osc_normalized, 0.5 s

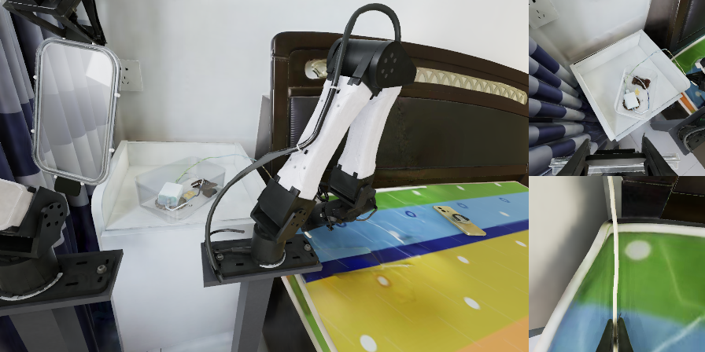R 191 -342 28, 72 23 -66, 30 -95 -1, 2. L 150 109 429, 62 -36 -70, -50 -87 0, 45. Camera -320 -37 440, 84 -30 -45, -27 -95 14

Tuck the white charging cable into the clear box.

[0.006, 0.043, 0.258, 0.075, 0.204, 0.066, 1.00, 0.000, 0.000, 0.000, 0.000, 0.000, 0.000, 0.41]
